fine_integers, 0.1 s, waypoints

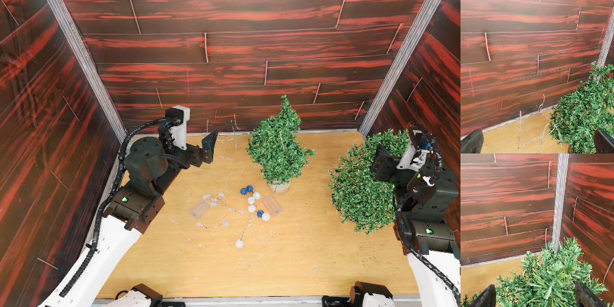R 303 -370 381, 97 -24 -8, -24 -97 0, 70. L 335 135 446, 90 -43 -1, -43 -90 1, 90. Camera -122 47 879, 65 1 -76, -1 -100 -3
30276,-37032,38101,21783,-2616,20173,7032,33527,13520,44635,19771,-4384,19579,8973

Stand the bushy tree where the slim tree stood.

30257,-37015,38106,21764,-2604,20199,3196,32803,16147,42590,20448,-4304,19593,9054
